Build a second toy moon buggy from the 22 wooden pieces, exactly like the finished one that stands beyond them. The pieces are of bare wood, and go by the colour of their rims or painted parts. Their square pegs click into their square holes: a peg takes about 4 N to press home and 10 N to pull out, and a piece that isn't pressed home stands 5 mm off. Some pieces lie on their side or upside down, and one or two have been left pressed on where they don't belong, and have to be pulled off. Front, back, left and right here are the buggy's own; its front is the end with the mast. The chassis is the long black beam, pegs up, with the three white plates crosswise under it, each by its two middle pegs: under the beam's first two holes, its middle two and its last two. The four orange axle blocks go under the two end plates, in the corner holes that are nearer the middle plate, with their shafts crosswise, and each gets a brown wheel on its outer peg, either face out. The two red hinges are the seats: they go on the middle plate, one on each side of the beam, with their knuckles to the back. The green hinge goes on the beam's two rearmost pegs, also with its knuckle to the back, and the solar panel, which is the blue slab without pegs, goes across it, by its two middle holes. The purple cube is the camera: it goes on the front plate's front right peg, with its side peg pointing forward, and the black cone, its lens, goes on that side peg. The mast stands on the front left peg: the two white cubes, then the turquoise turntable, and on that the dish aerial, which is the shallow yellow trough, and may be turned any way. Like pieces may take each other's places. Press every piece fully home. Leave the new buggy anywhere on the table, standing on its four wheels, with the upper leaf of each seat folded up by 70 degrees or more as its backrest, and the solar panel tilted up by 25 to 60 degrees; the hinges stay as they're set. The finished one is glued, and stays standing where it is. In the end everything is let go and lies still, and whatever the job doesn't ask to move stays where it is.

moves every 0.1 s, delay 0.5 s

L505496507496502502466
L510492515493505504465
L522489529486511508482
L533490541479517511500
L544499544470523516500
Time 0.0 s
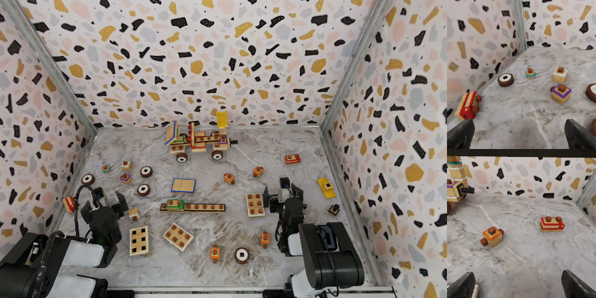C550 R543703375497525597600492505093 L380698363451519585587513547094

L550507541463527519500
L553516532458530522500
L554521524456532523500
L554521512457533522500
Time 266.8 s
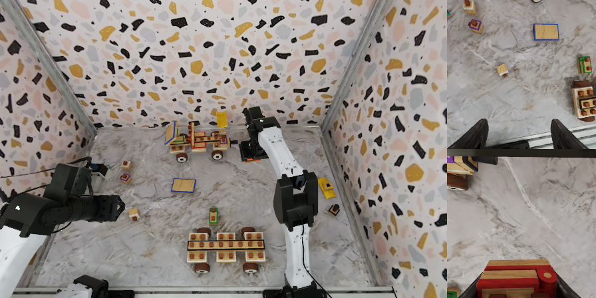C550 R513691396492596526599504515063 L412661335516587547599489488065

R479490420500509499490
R485492419501510499490
R496496424501510499490
R502498430502510499490
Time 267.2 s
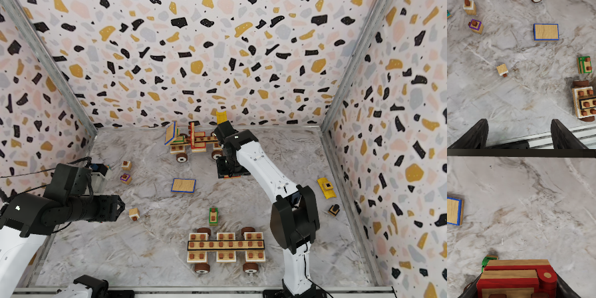C550 R495686372492597524599505514063 L412661335516587547599489488065

R509502441502510499490
R512504448502509498490
R515505458503509498490
R516505466503508498490
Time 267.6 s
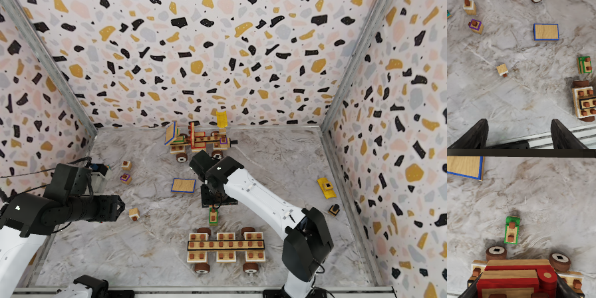C550 R485685343492597523599505512063 L412661335516587547599489488065

R516506474504507498490
R514505481504507499490
R512507488504506499490
R509508493504505499490
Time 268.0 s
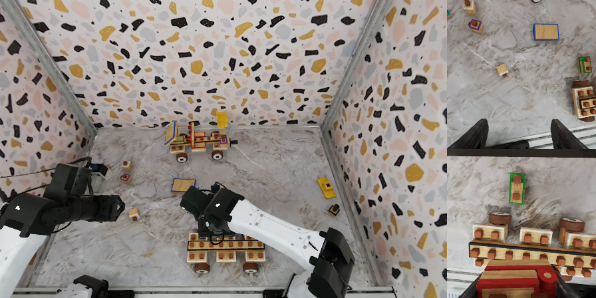C550 R486687323492597523599506509063 L412661335516587547599489488065

R506520499504504499490
R503531502504502499490
R502531505504502499490
R498523506504501500490
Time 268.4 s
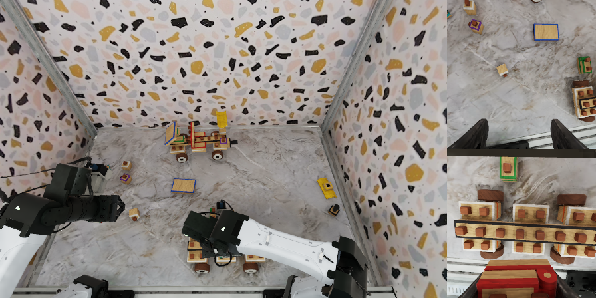C550 R490691313493597523600506505063 L412661335516587547599489488065

R494508508505501501490
R495501507505501500490
R498498506504501499490
R501499505503500498490
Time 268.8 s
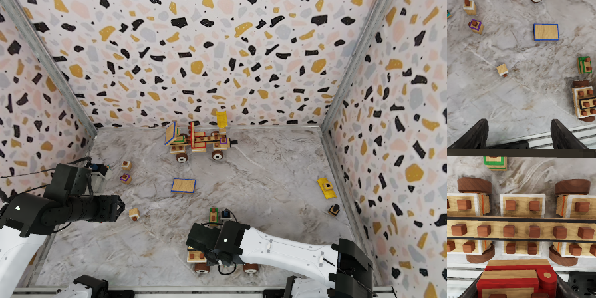C550 R493701311496597523600504503063 L412661335516587547599489488065

R502499505503500497490
R503499505503500497490
R503500504502501497490
R503500503502500497490
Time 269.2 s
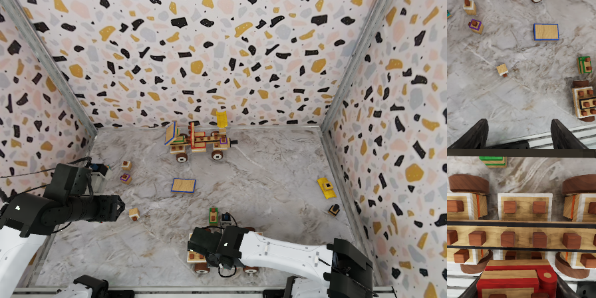C550 R491703312492597524600507502063 L412661335516587547599489488065

R502500501
R501498501
hold
R499498500
